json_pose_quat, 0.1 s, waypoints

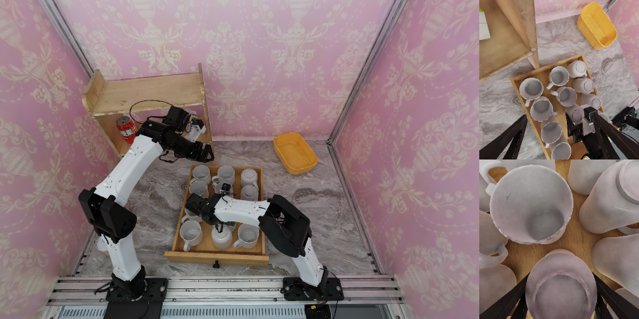R 269 12 64, 49 -13 -86, -26 -96 0, 76. L 402 92 267, 33 -41 -85, -42 -87 26, 94. Camera -125 -55 890, 63 0 -77, 0 -100 -1
{"right": {"position": [0.269, 0.012, 0.064], "rotation": [0.033, 0.956, -0.129, 0.260], "gripper": 0.076}, "left": {"position": [0.402, 0.092, 0.267], "rotation": [0.178, 0.945, -0.181, 0.207], "gripper": 0.094}}

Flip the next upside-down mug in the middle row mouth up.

{"right": {"position": [0.269, 0.012, 0.079], "rotation": [0.031, 0.957, -0.128, 0.259], "gripper": 0.062}, "left": {"position": [0.398, 0.092, 0.269], "rotation": [0.192, 0.947, -0.168, 0.196], "gripper": 0.095}}
